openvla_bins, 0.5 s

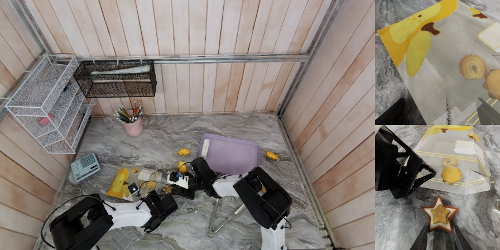R -59 283 886, -83 33 45, 5 -77 64, 32. L -208 329 874, -47 -5 88, 79 -48 39, 93. Camera 894, -2 -64 -77

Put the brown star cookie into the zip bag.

128 127 128 128 128 127 79 128 128 128 128 128 128 255
